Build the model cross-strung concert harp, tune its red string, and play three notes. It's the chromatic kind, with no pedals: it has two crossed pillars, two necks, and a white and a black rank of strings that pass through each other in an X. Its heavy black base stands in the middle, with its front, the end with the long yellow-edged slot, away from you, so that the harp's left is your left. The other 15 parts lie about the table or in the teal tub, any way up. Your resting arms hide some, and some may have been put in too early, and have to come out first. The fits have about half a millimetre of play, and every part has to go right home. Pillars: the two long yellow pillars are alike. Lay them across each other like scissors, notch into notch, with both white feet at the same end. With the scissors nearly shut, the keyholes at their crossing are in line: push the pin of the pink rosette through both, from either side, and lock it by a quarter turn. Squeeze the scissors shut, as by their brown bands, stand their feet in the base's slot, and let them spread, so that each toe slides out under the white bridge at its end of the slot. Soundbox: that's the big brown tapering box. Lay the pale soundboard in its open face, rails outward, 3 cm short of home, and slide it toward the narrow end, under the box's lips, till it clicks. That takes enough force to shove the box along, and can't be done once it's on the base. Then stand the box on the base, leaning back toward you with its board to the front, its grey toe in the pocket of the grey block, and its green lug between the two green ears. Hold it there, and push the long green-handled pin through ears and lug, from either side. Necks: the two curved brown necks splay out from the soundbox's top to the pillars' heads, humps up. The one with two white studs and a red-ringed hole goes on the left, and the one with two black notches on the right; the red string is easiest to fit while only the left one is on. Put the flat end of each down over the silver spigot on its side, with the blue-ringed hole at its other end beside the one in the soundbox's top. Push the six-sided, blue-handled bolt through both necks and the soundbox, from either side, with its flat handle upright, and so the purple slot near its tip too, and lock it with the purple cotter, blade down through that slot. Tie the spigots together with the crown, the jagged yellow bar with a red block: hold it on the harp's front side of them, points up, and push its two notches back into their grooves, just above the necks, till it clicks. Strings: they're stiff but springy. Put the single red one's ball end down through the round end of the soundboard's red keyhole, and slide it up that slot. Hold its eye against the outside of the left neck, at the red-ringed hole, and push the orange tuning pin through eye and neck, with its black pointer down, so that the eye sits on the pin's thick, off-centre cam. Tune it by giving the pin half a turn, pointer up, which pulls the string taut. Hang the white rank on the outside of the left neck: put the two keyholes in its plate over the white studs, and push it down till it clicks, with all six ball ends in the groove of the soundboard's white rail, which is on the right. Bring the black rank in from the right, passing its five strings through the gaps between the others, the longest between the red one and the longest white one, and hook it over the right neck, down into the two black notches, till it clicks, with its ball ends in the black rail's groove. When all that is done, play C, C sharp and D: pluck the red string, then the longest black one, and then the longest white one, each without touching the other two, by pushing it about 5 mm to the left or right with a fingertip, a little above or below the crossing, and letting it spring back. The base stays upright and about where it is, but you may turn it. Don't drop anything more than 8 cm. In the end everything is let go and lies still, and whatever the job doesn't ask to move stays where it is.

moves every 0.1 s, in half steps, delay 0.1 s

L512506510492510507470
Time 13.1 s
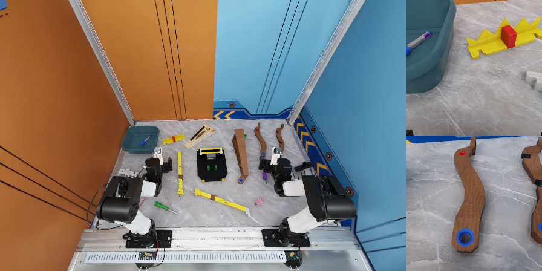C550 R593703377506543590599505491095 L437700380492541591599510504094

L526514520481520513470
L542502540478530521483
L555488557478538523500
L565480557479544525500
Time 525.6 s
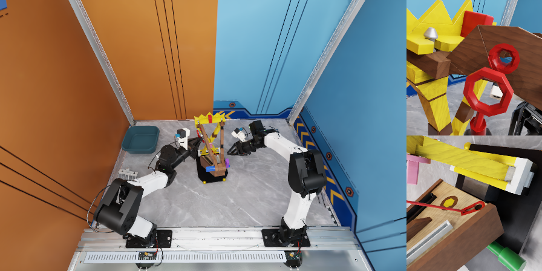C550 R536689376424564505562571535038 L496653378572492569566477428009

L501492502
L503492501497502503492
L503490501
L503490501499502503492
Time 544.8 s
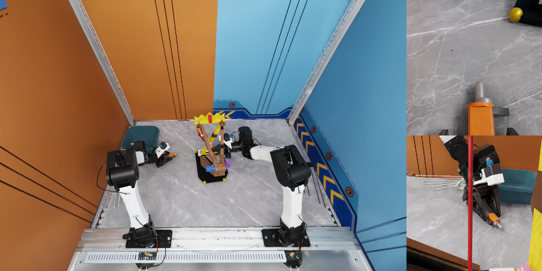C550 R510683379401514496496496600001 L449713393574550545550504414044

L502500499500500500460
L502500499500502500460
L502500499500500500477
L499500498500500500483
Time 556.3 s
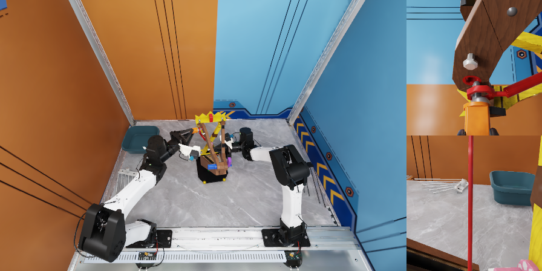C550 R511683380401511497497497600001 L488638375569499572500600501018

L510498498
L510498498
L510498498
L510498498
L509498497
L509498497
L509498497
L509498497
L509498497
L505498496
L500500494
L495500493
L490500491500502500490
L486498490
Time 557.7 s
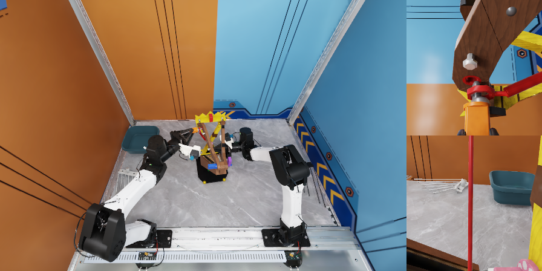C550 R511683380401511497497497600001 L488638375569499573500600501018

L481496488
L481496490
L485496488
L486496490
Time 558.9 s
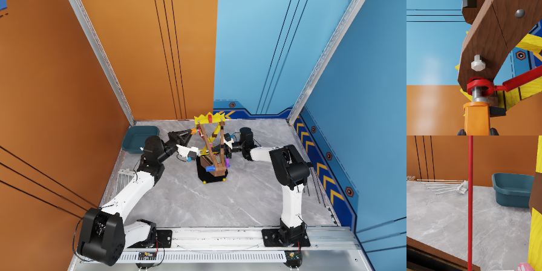C550 R511683379401511495495496600001 L487638373570500571500600501018

R499502504
R499502504
R499502504
R499502504 L503502503500498500490
R499502504 L503500503
L506500504
L506500506
L508500505
L511500507
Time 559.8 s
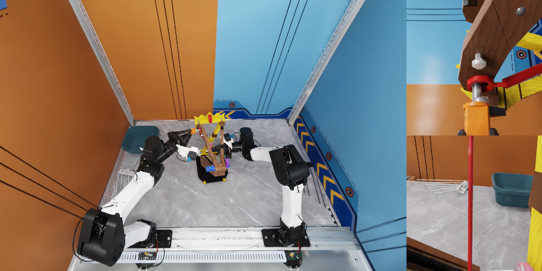C550 R511683379401511496495496600001 L486638373570499572500600501018

L510500505
L508500505
L508500505
L508500505
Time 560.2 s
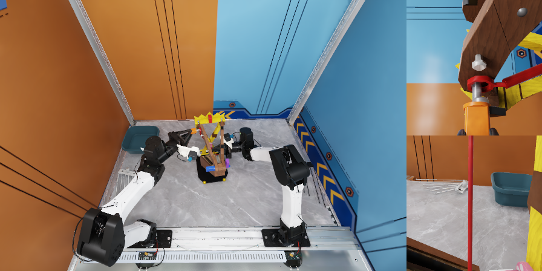C550 R511683380401511496496496600001 L487638373569499572500600501018

L508500504
L508498504
L507498502
L505498502
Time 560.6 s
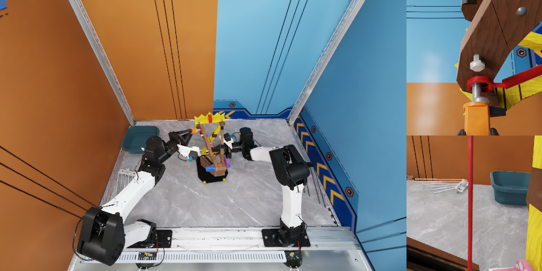C550 R511683380401511497496497600001 L487638374569499573500600501018

L504496501
L503496501
hold
hold
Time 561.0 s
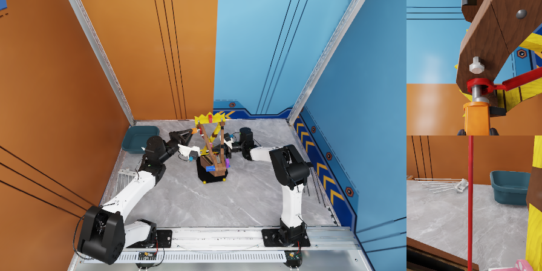C550 R511683380401511497497497600001 L488638374569499572500600501018

hold
hold
hold
L499500498
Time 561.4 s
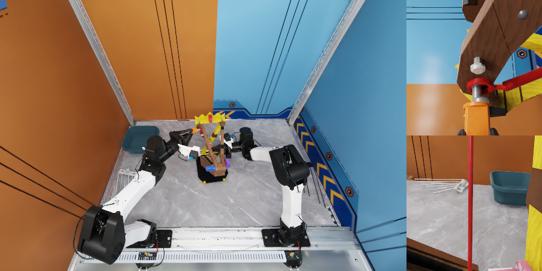C550 R511683380401511497497497600001 L488638374569499572500600501018

L501500497
hold
L503500497
L508500497
L508500497
L506500498
hold
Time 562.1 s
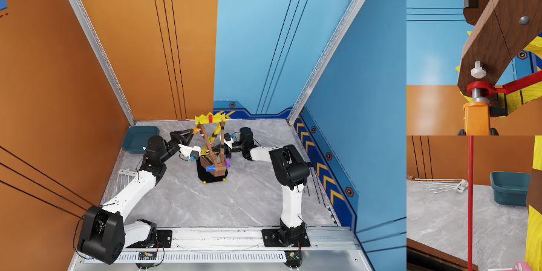C550 R511683380401511497496497600001 L489637374569499572500600501018

hold
hold
hold
R501500497500500500514
R501500497500500500513
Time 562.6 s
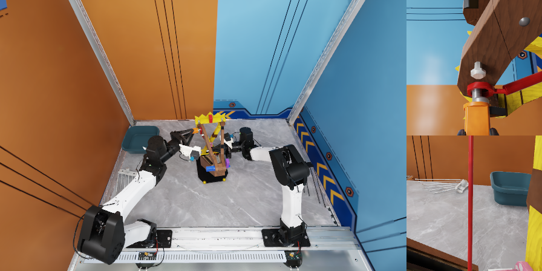C550 R511683380401511497496497600002 L489637374569499572500600501018

R501500497500500500510
hold
hold
hold
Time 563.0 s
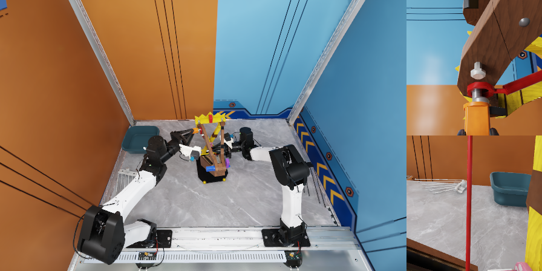C550 R511683380401511497496496600013 L489637374569499572500600501018

hold
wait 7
R522498496500498500500
R545500494499496498500
R560492495
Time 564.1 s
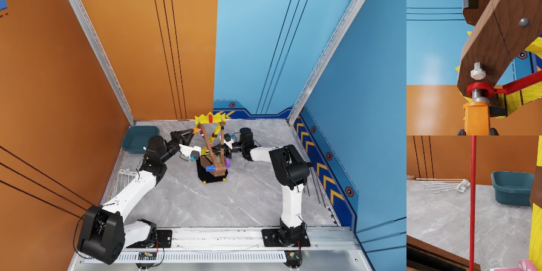C550 R512684379401511496495497600013 L489637374569499572500600501018

R572478504502502499500
R565440508511508502500
R552408509520512503500
R542376504529518504500
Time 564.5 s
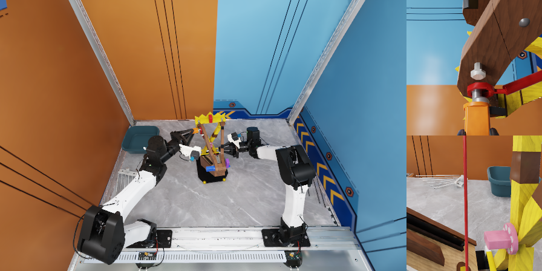C550 R522682381401512499499498600013 L489638374569499572500600501018

R539360503534524505500
R541354508534532505500
R544352520534538507500
R542366527531540508500
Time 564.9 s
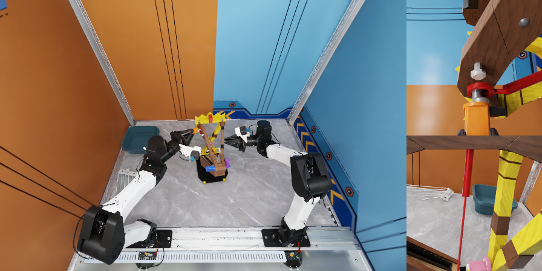C550 R527665380401509507506483598013 L489638374569499572500600501018

R540380528526538508500
R534406524520532508500
R530422519515528507500
R523442515511520507500
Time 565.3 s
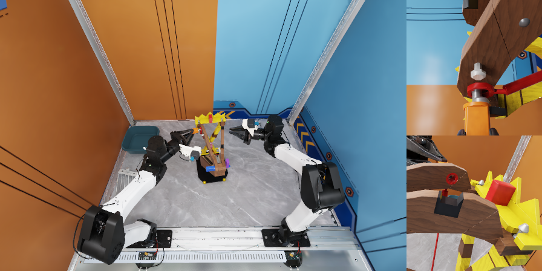C550 R532646382403503523521469593013 L489638374569499572500600501018

R516458513508516504500
R510470511505512502500
R510474511505512502500
R510474509505510502500
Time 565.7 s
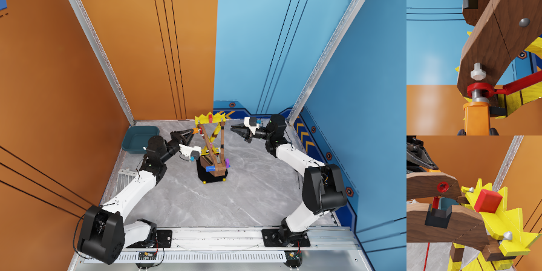C550 R533643383404501527525468591013 L489638374569499572500600501018

R509474507505510502500
R508476505507508502500
R508480504507506502500
R503486503
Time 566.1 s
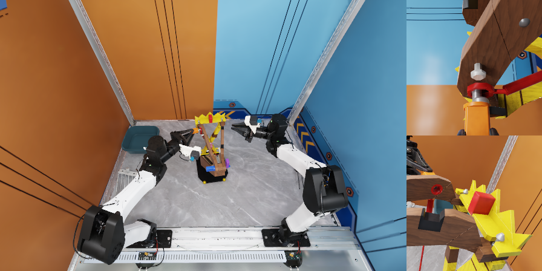C550 R534641384405500530528467590013 L489638374569499572500600501018

R501494502
hold
hold
R492498501500500500487
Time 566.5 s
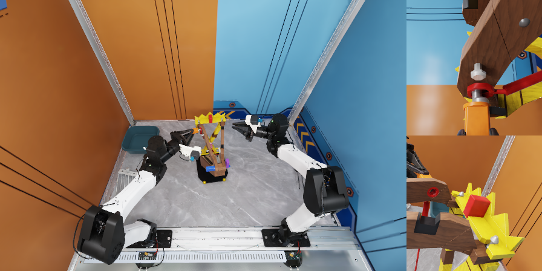C550 R535640384405499531530466589013 L489638374569499572500600501018

R485500501500500500487
R478500499
R476500498
R473498497
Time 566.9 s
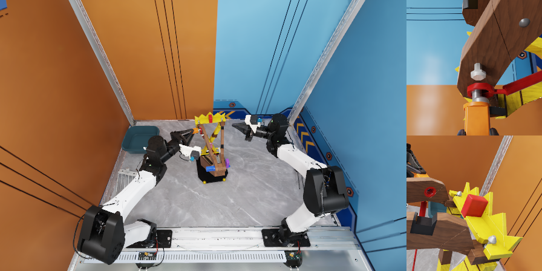C550 R534640385405499533531466589000 L489638374569499572500600501018

R473500497
R478500499
R478500499
R478500497
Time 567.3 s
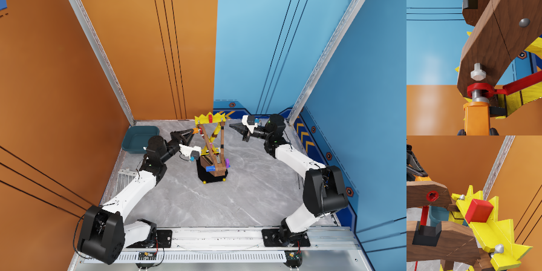C550 R531640384405499533531466589000 L489638374569499572500600501018

R478498497
R482500498
R489500498
R491500499
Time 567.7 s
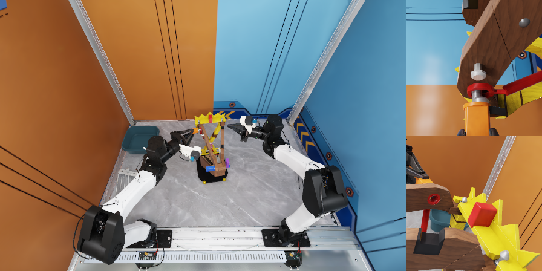C550 R529640384405499533531466589000 L489638374569499572500600501018

R491500499
R491500499
R491500499
R493500498
R496500499
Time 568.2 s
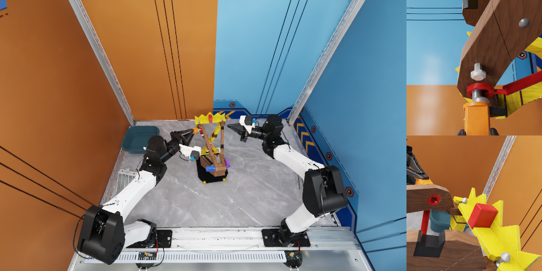C550 R529640384405499533531466589000 L489638374569499572500600501018

hold
hold
R498504501
R498506501
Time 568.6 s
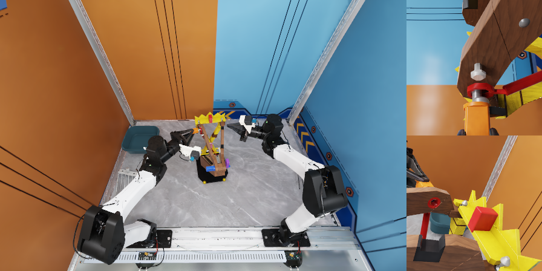C550 R528639383405499532531465589000 L489638374569499572500600501018

R499506503
R501506502
R501504502
R501504502
R501504502
R492502501 L500500500500504500490
R485502499 L499500503498508501490
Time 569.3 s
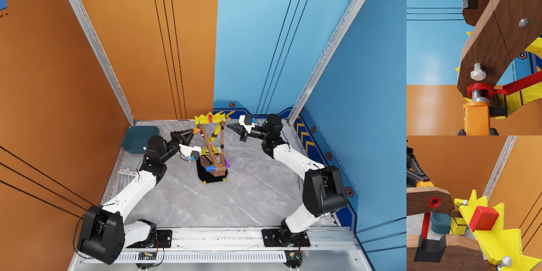C550 R528640383405499532530466589000 L489638374569499572500600501018

R479502495500498500500 L507502502498510501490
R476504494498496501500 L519502499498512501490
R483504494498496501500 L527500499487512498490
R485504493498494501500 L530500500476512494490
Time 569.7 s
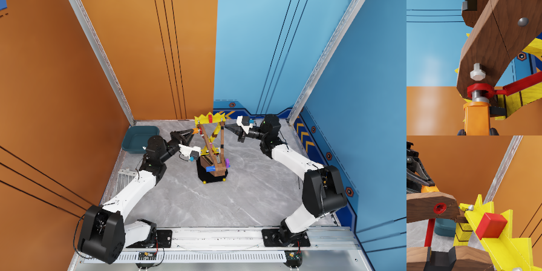C550 R525639382405499530529466589000 L489638374570499572500600501018

R490506495 L527502499476512494490
R490506497 L522502496471510491490
R492506496 L518502496464510490490
R492506496 L518502496481510494490
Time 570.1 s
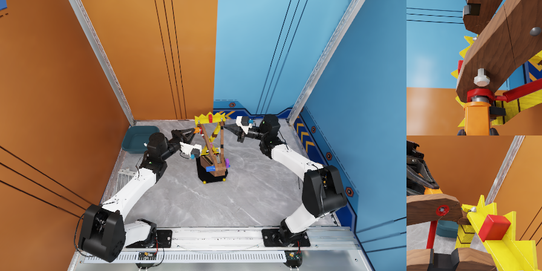C550 R525639382405499530528466590000 L490637375571504570502600492018

R492506496 L517504494500510500490
R492506496 L517504494518510504490
R492506496 L517504494529510509490
R492506496 L517504494536508510490
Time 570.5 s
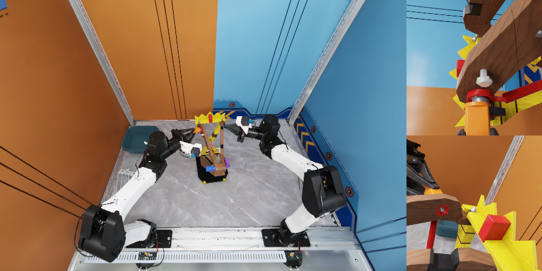C550 R525639382405499530528465589000 L490637375571505570503600491018

R493506498 L517504494536508512490
R495506498 L519504493517510506490
R495506498 L519502493498510501490
R501506502497500499500 L515502495491508499490
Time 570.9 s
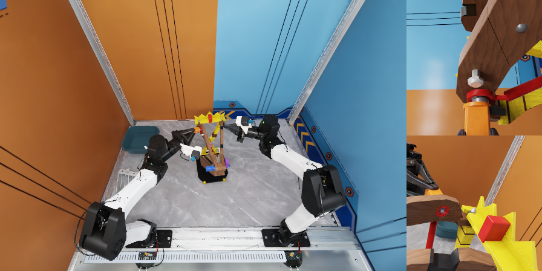C550 R524639382404499529528465589000 L490637375571498571498600504018

R504506505497504499500 L510502498491506499490
R508506510497506499500 L506502500493504498490
R510506511497506499500 L504502501493502498490
R510506511497506499500 L506502500493502498490
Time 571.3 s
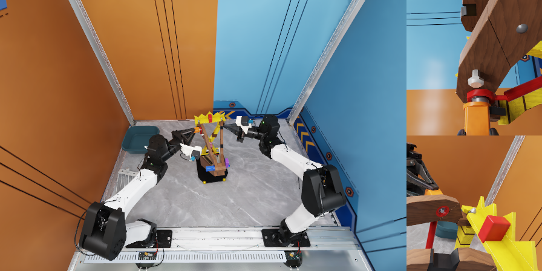C550 R524639382404499529528465589000 L490637375570499571499600503018

R512506510497506499500 L506502500493504498490
R512506510497506499500 L506502500493504498490
R512504509497506499500 L506502500493504498490
R512504509 L506502500493504498490
R512504509 L506502500494504500490
R510504509 L506502500
R509504507 L504502499
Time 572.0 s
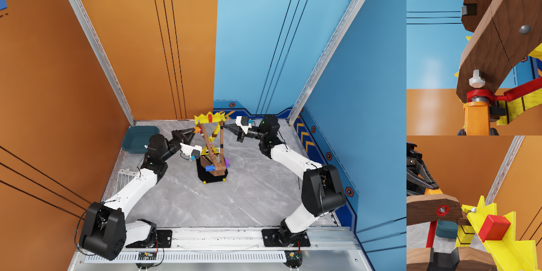C550 R524639382405499530528465589000 L490637375571500571499600501018

R509502507 L504502499
R506500506 L504502499
R505498502
hold
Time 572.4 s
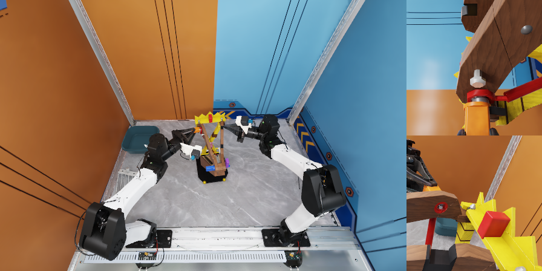C550 R525640383405500531529467590000 L490637375571500571499600500018

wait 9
R503498501 L501500502
R505498502 L499498503499500503490
R497498499502498499500 L504500501499502503490
R488498491502494499500 L510502498499504503490
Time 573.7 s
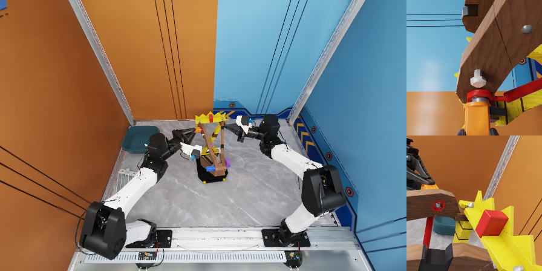C550 R525640383405500532530467589000 L491637375572501570499600500018

R482498485500490500500 L515502495484506497490
R481498482500488500500 L521502492468508495490
R481498483500490500500 L521502492455508489490
R481498483500488500500 L520504491448508485490
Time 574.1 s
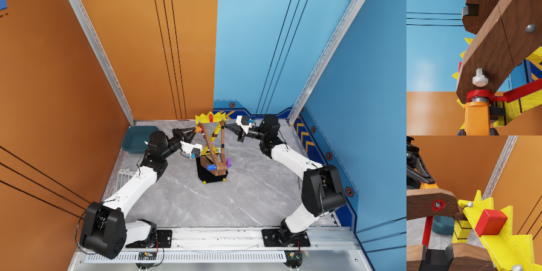C550 R526640384405500532531466589000 L491637376572505569500600493018

R481498482500488500500 L519506489475508490490
R481498482500488500500 L519506487504508499490
R482498481500488500500 L519506487528508507490
R482498481500488500500 L519506487542508510490
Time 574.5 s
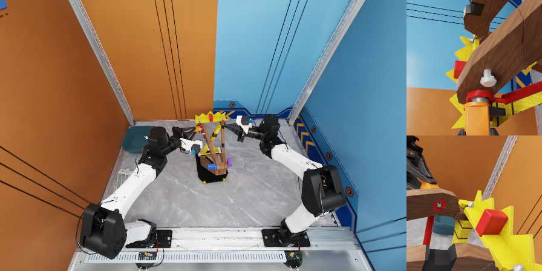C550 R525640384405500533531466589000 L491637376572510569503598482018

R483498483500488500500 L519506487550508516490
R484498485500490500500 L519506487556508518490
R486498486500490500500 L519504489528508511490
R486498486500492500500 L519504489499508503490
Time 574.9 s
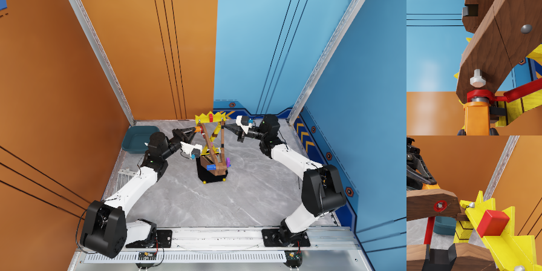C550 R525640383405500532530466589000 L491637376572500570498600502018

R491498493500494500500 L516504490489506500490
R495498498500496500500 L511504494491504499490
R501498502500500500500 L509504495494502500490
R504498505500502500500 L505502496496500499490
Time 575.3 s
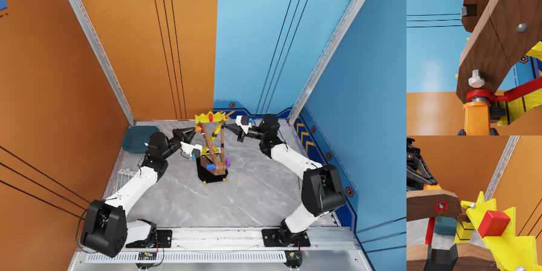C550 R525640383405500531530466589000 L491637376572500570498600502018

R506498506 L503502497
R506498506 L503502497
R506498506 L505502496
R506498506 L505502496
R506498506 L505502496
R506498506 L503502497
R506498506 L503502497
R506498506 L505502496
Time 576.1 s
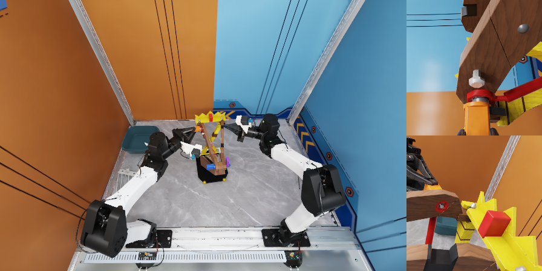C550 R525640383405500531529467590000 L491637376572501570498600502018

R506498504 L505502496
R506498504 L503502497
R506498504 L503502497
R506498504 L503502497
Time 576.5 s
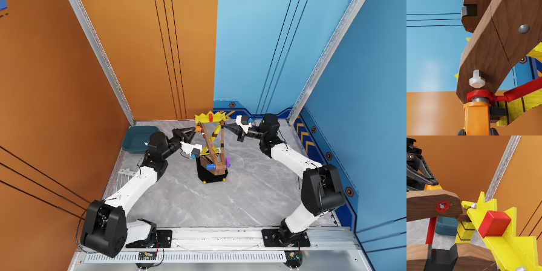C550 R525640383405500531529467590000 L491637376572501570498600501018

R506498504 L503502497
R506498504 L503502497
R504498505
R504498505
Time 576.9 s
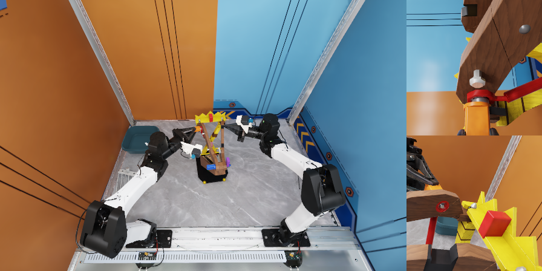C550 R525640383405500530529467590000 L491637376571501570498600500018

R504498505
R504498505
R503498503
R503498503
R503498503
R503498503
R503498503
R503498503
hold
R498500501 L497502497496498501490
R494502500 L492502496495496504490
R490500497503500501500 L498504494495500504490
R486502492503498501500 L504504494
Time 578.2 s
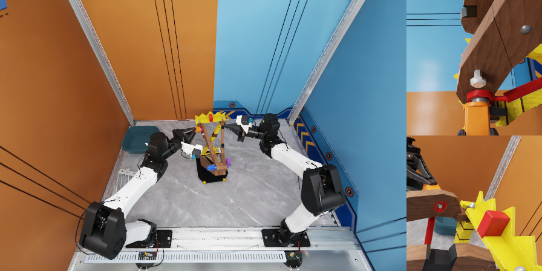C550 R525640383405500530529467590000 L491637375571502570497600499018

R483502487500494500500 L509506497516504509490
R479502482500492500500 L513506495535506515490
R476502481500492500500 L513508495552508519490
R476502481500490500500 L515508495563510522490
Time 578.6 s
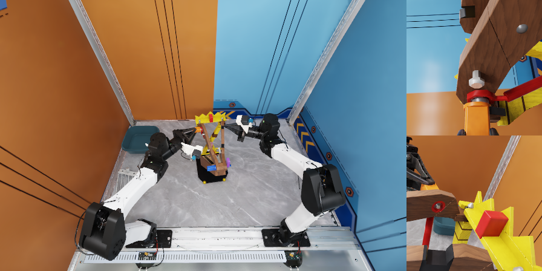C550 R525640383405500531529466590000 L491637375571500571495600505018

R476502481500490500500 L514510493564510524490
R475502477500490500500 L514510491564510524490
R475502477500488500500 L514512491545512520490
R475502477500488500500 L514510491529512515490
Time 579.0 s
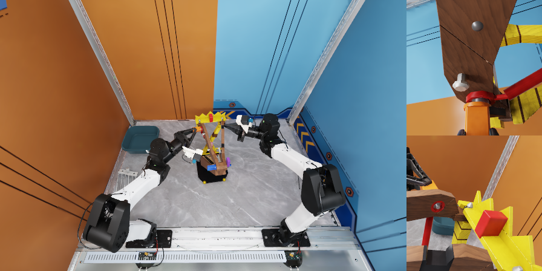C550 R525640384405500532530466589000 L492637375571488569487595530018

R475502477500488500500 L513512489498510505490
R475504477500488500500 L513512489473510497490
R477502477500488500500 L513510489454508489490
R480502480500490500500 L514510491440508486490
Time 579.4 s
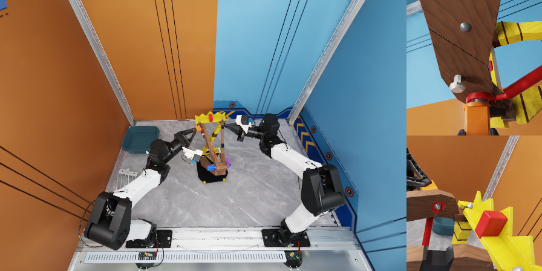C550 R525640384405500531530466589000 L492637375572487568486593533018

R481504482500490500500 L514510493436508483490
R483504483500492500500 L514508493438508482490
R494502494500498500500 L505506496455502487490
R504502505500504500500 L496502501473498491490
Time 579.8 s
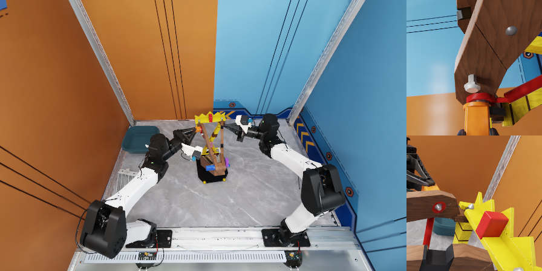C550 R525640383405500531529466589000 L491637375571499570492599510018

R504502505 L496502501486498497490
R506504504 L498502501493498498490
R506502504
R506502504
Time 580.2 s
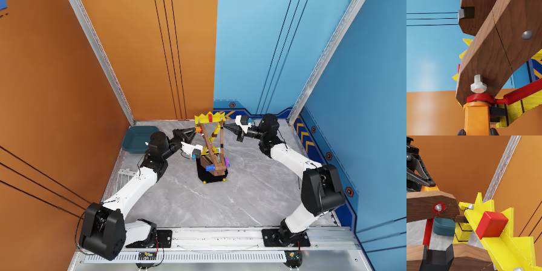C550 R524640383405500531529466589000 L491637375571503571496600499018

R506502504
R506504504
R506502504
R506502504
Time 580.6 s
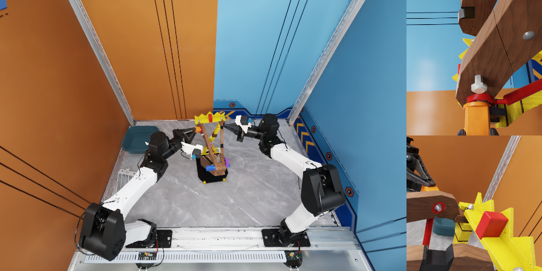C550 R524640383405500531529466589000 L491637375570504571496600498018

R504504505
R506502504
R505504502
R503504503
R503502503
